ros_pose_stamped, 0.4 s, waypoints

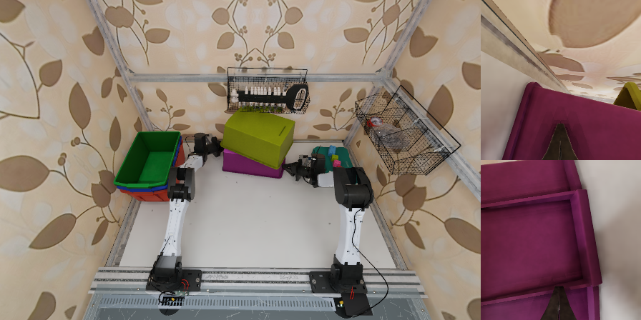R 527 -169 42, 56 76 -32, -20 -25 -95, 0. L 684 146 54, 62 -75 -24, 14 -19 97, 0. Camera -146 47 888, 65 2 -76, 1 -100 -1
right_pose: {position: {x: 0.5269, y: -0.1690, z: 0.0417}, orientation: {x: -0.771, y: 0.260, z: -0.176, w: 0.554}}
right_gripper: {position: 0.0000}
left_pose: {position: {x: 0.6843, y: 0.1456, z: 0.0544}, orientation: {x: 0.742, y: 0.263, z: 0.212, w: 0.579}}
left_gripper: {position: 0.0000}

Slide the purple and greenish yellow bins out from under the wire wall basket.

right_pose: {position: {x: 0.5148, y: -0.1515, z: 0.0548}, orientation: {x: -0.770, y: 0.247, z: -0.164, w: 0.565}}
left_pose: {position: {x: 0.6777, y: 0.1199, z: 0.0535}, orientation: {x: 0.747, y: 0.251, z: 0.182, w: 0.588}}
